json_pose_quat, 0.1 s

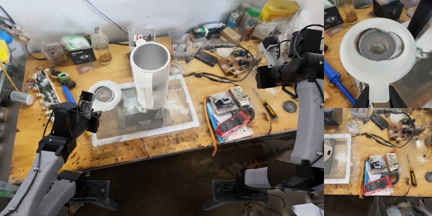R 308 -323 328, 53 13 -84, 20 -98 -3, 0. L 269 255 155, 77 -23 -60, -29 -96 0, 29. Camera -127 9 903, 49 -1 -87, -1 -100 1
{"right": {"position": [0.308, -0.323, 0.328], "rotation": [0.043, -0.954, -0.093, -0.281], "gripper": 0.000}, "left": {"position": [0.269, 0.255, 0.155], "rotation": [0.064, 0.884, -0.132, 0.443], "gripper": 0.029}}

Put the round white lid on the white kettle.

{"right": {"position": [0.325, -0.303, 0.345], "rotation": [0.075, -0.933, -0.147, -0.320]}, "left": {"position": [0.263, 0.257, 0.199], "rotation": [0.062, 0.869, -0.100, 0.480], "gripper": 0.010}}
